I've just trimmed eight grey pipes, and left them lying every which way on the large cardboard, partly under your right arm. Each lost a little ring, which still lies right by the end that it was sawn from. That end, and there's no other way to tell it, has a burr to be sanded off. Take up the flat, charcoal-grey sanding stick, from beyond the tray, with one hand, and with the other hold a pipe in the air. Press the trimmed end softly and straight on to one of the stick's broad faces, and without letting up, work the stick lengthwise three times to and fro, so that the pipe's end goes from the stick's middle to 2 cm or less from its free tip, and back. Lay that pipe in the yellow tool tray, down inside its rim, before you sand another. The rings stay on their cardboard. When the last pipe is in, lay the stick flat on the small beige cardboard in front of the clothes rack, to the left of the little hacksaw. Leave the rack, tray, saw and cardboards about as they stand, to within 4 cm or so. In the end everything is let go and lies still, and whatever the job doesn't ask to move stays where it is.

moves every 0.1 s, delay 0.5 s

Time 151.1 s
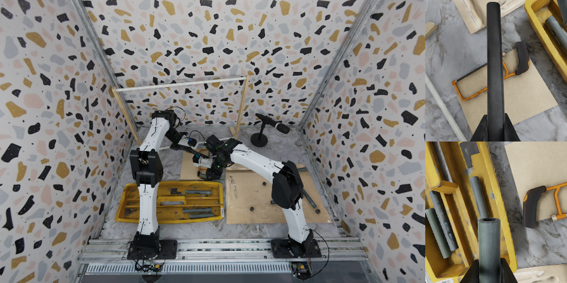C550 R498695353467594492519515597019 L472688387554584493461517409014

R504544490500495494490
R508537493499498494490
R508531492498499495490
R507525492498499496490
R508525491497499496490
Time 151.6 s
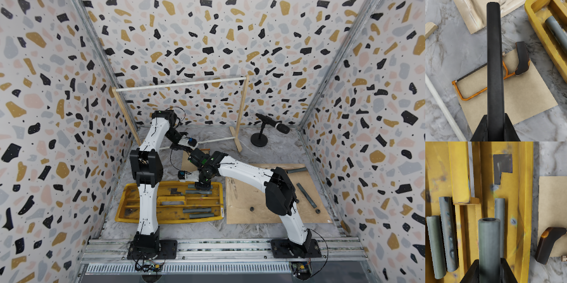C550 R485700344469595500493498600019 L472688387554584493461517409014

R509526490496499495490
R510526489496499494490
R510522488495499494490
R511521488495500494490
R512521488495500494490
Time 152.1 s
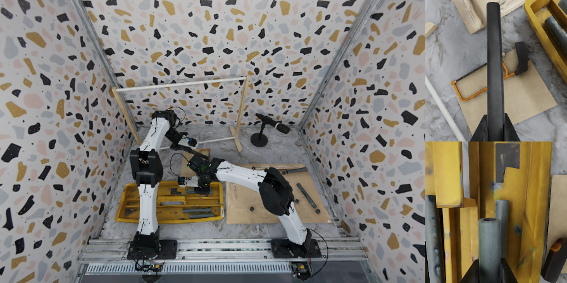C550 R485709344470595502490495599019 L472688387554584493461517409014

R512523487495500494490
R513522487495500494490
R512519487495500494514
R512516488495500494510
R511514488495500494508
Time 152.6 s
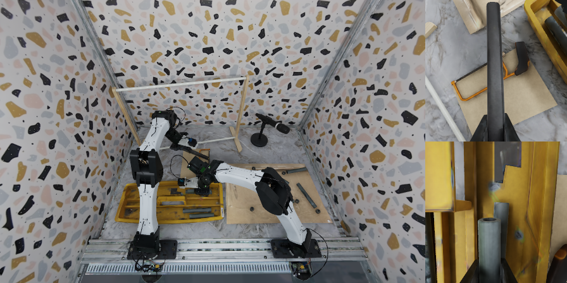C550 R484713345469595503490494599019 L472688387554584492461517409014

R512514487495500494500
R512514487495500494500
R513514488495500494500
R510511491496500495500
R507506494497500497500
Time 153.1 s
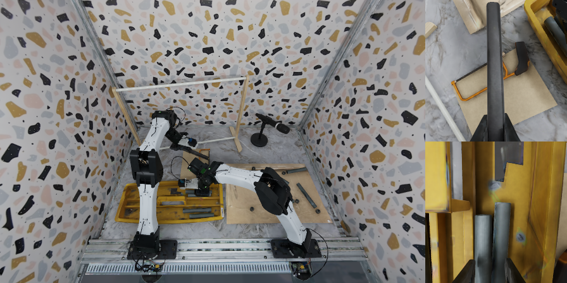C550 R484714345468595503490494599029 L472688387554584492461517409014

R504503496498500498500
R504503496498500498500
R504503496
R503502497
R503502497
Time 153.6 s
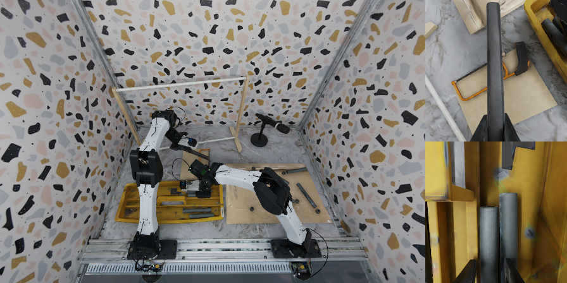C550 R486717343472596501489496599028 L472688387554584493461517409014

R502502498
R501502498
R501502498
R501502498
R501502498
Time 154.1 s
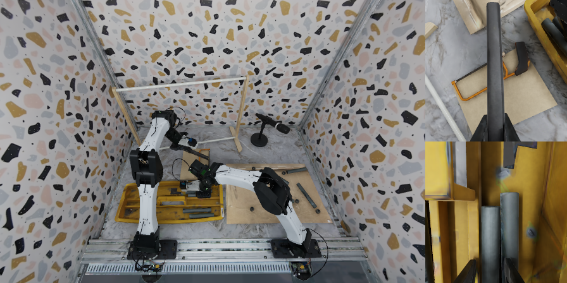C550 R486717343472596500490497599028 L472688387554584493461517409014

R501502498
R501502498
R501501499
R501501499
R501502498
R501501499
R501496499
R501490499
R501473499
R499456501
R502451505502508504500
R506450508505515507500
R514456509506522508500
R517457512508527509500
R514460516510529511500
R512464519511530512500
R511466522512531512500
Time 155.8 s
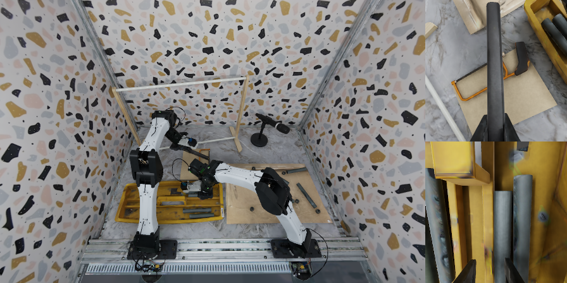C550 R491714339481598494492505600028 L472688387554584493461517409014

R511466524513532512500
R511465525513532513500
R512465525514533513500
R513466525514533512505
R513467525514533512505
